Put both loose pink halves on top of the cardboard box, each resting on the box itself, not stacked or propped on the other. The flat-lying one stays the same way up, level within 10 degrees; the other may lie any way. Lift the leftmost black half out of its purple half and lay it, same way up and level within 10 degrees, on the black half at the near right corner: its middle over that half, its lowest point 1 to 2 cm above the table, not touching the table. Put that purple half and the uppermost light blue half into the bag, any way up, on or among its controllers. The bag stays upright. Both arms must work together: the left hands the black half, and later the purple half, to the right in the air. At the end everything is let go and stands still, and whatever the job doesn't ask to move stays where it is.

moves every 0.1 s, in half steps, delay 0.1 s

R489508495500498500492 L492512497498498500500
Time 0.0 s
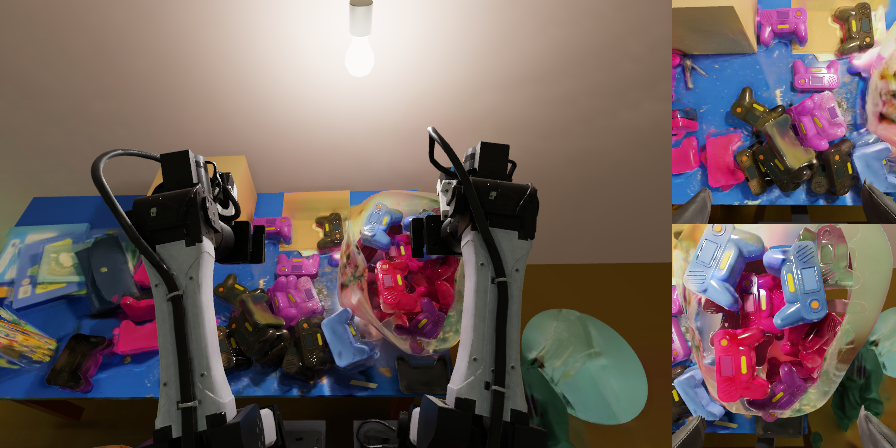C550 R546634345500589546600499501092 L453632343499588547600501500092

R481518492500496498492 L485524494496496500500
R455538479500490496484 L464550484492492503500
R434548470503486494487 L447564478493490507500
R416562458503482492494 L432582470489488509500
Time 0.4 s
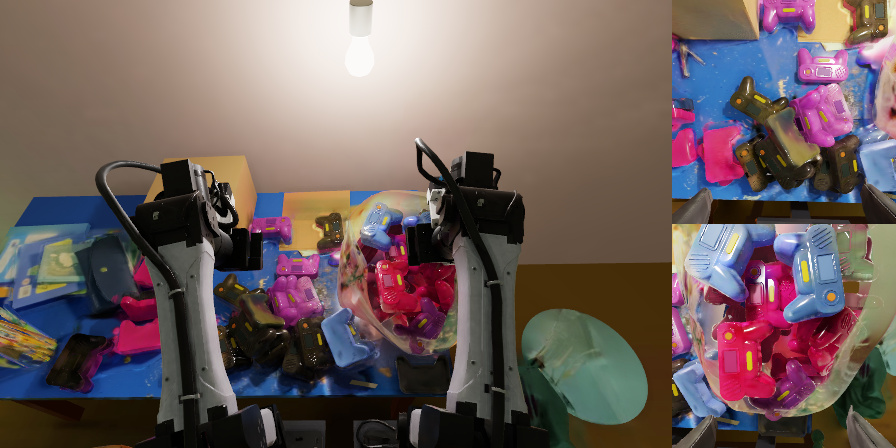C550 R541640344498590543600499506075 L450639341498591542600500504092

R412570454501484490500 L425592467485488510500
R410578452499484490500 L423600463483488510500
R414580456501488490500 L421600463483490510500
R416580458501490490500 L421598463483490512500
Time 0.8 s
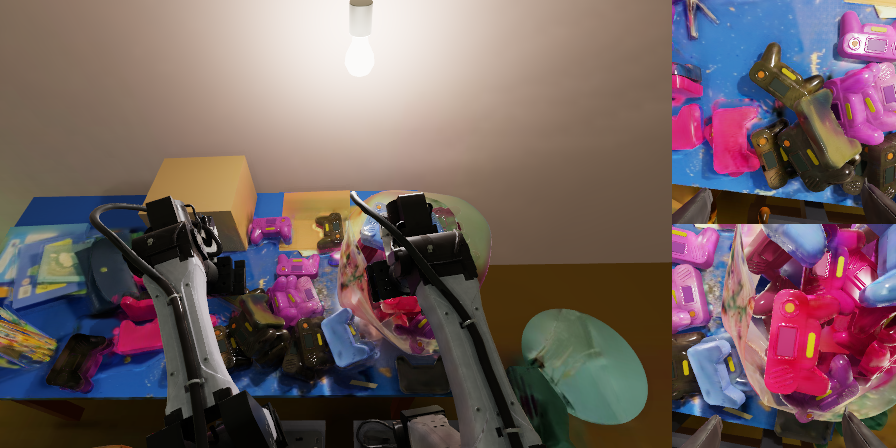C550 R524653336495591541597494523072 L438657336493594532599503513092

R416580458501492490500 L421598463483490512500
R421576463503492492500 L425598465481490510500
R427570466503494492500 L429596464479490509500
R449550478503500494500 L446572472483494506500
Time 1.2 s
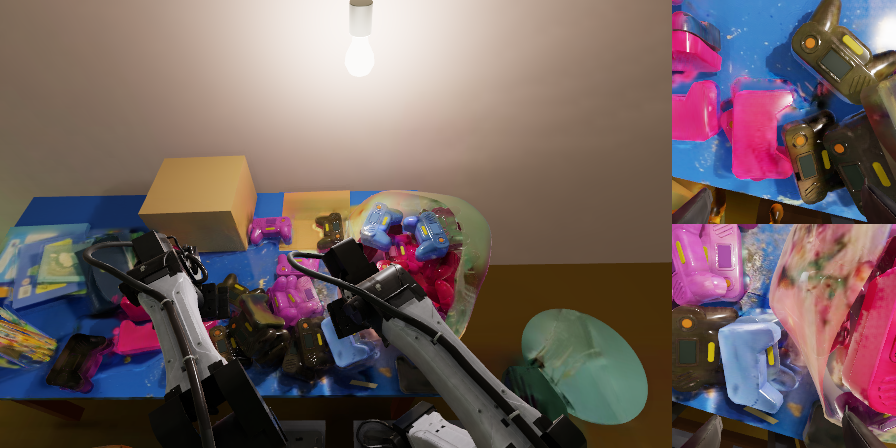C550 R508668327495592538592490537072 L426674331487596523598509520092

R466538486503502496500 L459550479489496505500
R486520498506506497500 L474524489495500505500
R494508503506506499500 L485510494
R499502506504506500500 L490504499
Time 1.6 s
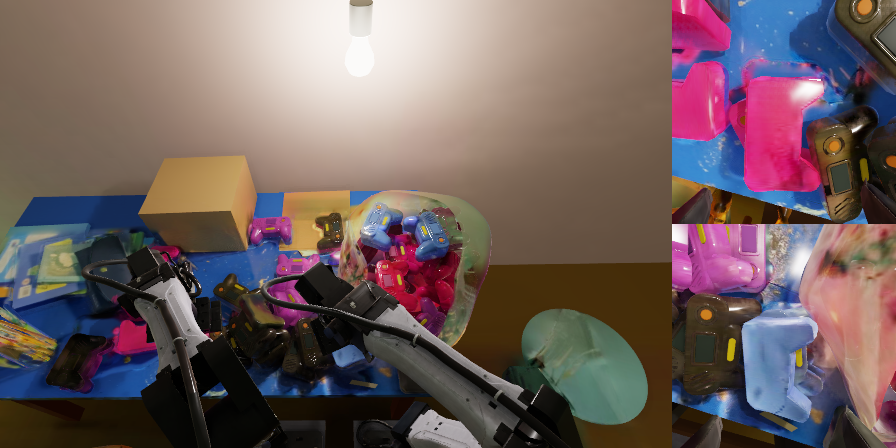C550 R502674324497592538591487538072 L421682327485597517597511522092

R499500506 L490502499
R498500504 L490502499
R498500504 L490502501
R498498504 L494502501
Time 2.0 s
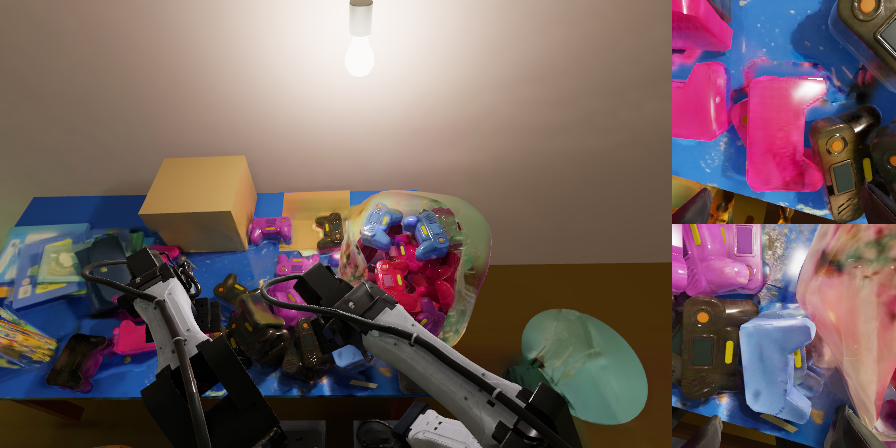C550 R502674325498592539592487537072 L420682327484597517597512521092

hold
hold
hold
hold
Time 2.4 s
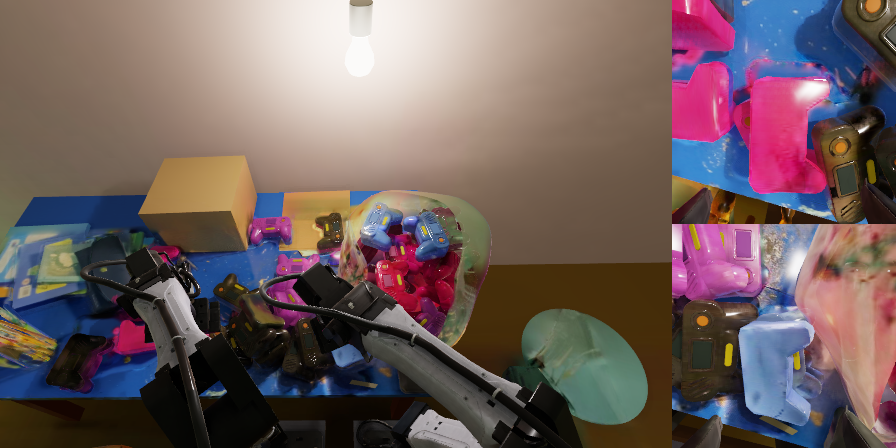C550 R502674325498592540592486536072 L420683327484597517597513521092

hold
R498510498502498498500 L499506508
R496518498 L496512517
R495540495505498491500 L496528533
R493554495508500487500 L496540549
R495566495510502485500 L497548559
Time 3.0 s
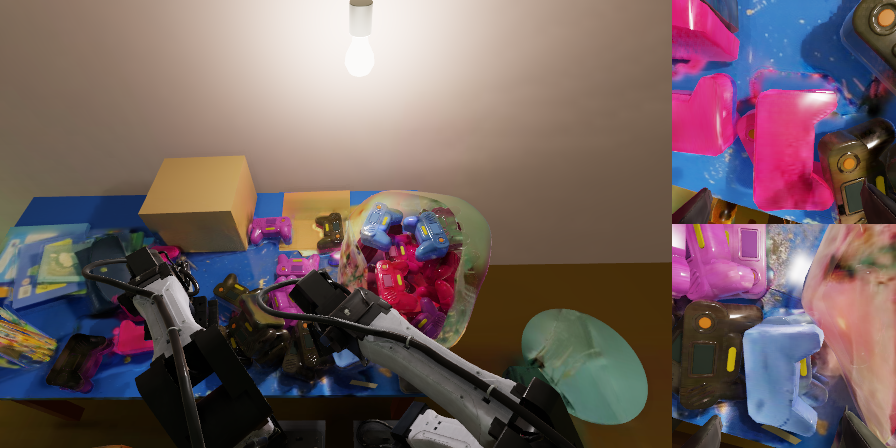C550 R500678325498591542591484538072 L418686330483597517597513521092

R500566498510504485500 L499552561
R508556503509506489500 L498548549
R513548507507504491500 L494542537
R513538507505504495500 L495534523
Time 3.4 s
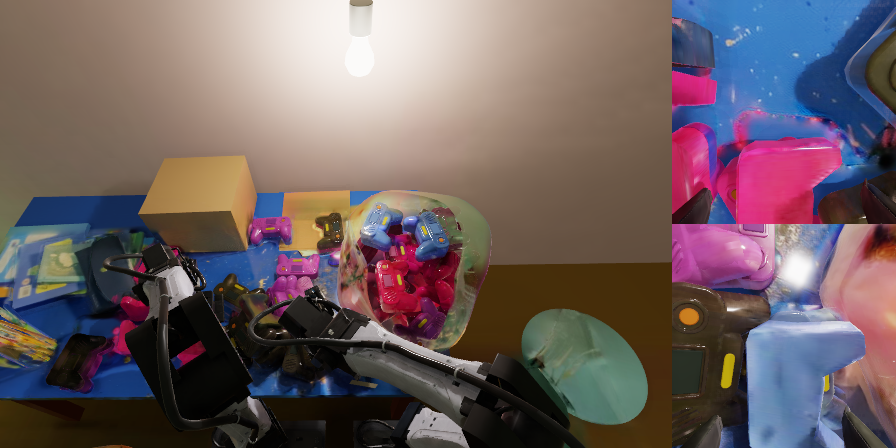C550 R499689324504589546590477537072 L416696339484597516597513521092

R513532507 L501534512
R511524505 L507528505
R508518503 L508522501
R512518497495500495500 L506510503
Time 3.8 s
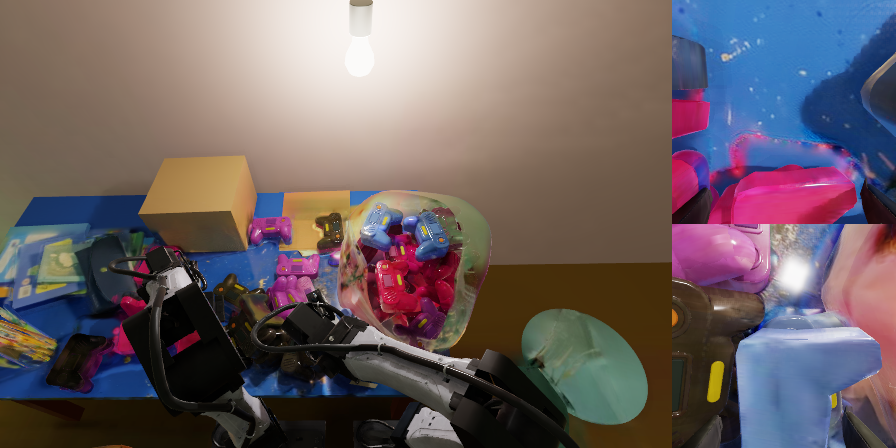C550 R499693326504587549590476536072 L414701341483597517597513521092

R511516495493500495500 L506506503
R513516494493500495500 L506504503
R511516495493500495500 L506502503
R511516495493500495500 L506502503
R511516495493500495500 L506502503
R511516495493500495500 L506502503
